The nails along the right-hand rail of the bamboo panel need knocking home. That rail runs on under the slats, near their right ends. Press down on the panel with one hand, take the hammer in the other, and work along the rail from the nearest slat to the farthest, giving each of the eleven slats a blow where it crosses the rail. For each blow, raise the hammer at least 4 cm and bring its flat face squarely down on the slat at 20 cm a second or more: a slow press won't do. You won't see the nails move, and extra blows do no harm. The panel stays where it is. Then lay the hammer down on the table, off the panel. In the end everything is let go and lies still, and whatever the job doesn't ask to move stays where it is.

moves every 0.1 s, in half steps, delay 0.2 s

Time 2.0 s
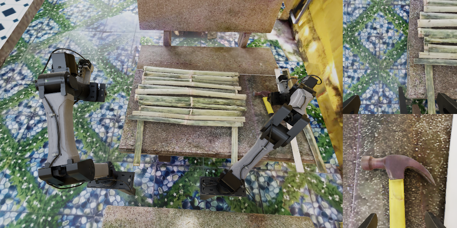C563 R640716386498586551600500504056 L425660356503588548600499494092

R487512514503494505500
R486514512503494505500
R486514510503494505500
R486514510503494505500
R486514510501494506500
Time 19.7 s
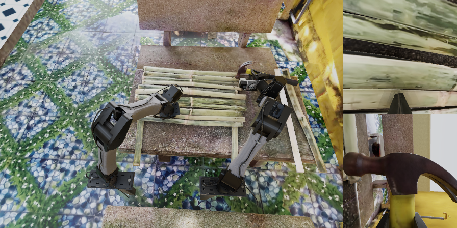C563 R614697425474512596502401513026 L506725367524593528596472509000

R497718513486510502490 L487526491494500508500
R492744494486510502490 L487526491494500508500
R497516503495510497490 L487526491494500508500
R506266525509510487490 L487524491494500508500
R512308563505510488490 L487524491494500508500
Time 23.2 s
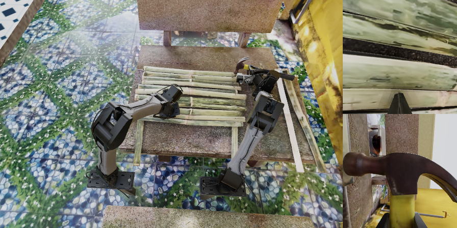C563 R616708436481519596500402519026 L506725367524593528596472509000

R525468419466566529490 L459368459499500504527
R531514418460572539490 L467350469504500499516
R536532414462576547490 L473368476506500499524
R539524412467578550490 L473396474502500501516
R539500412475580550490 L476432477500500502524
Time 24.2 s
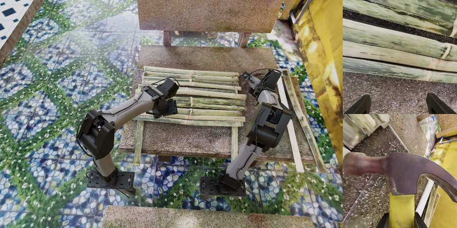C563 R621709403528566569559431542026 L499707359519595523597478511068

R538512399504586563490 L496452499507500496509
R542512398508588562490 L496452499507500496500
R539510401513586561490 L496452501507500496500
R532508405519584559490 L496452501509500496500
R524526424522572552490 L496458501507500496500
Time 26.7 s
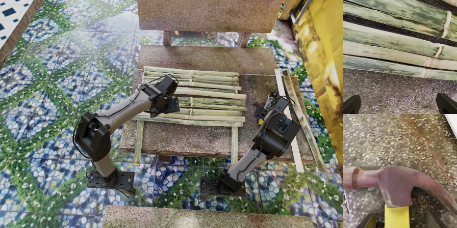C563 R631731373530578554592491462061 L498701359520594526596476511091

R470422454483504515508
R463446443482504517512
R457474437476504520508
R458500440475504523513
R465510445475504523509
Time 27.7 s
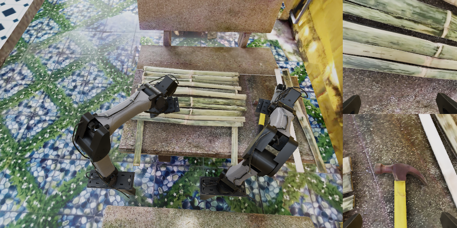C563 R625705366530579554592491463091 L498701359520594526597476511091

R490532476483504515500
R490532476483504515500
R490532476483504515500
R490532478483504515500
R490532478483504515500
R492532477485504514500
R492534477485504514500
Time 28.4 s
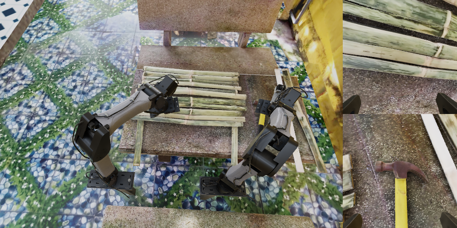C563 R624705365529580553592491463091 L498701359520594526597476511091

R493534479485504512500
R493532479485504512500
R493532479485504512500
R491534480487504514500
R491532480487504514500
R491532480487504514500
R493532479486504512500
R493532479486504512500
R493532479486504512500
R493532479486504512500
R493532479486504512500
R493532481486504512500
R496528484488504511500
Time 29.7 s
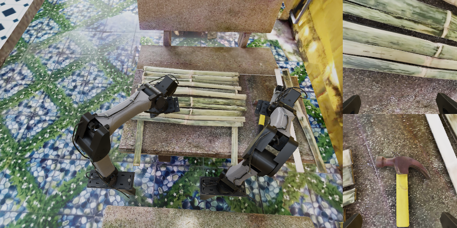C563 R623706364527582551593492463091 L498701359520594526597476511091

done
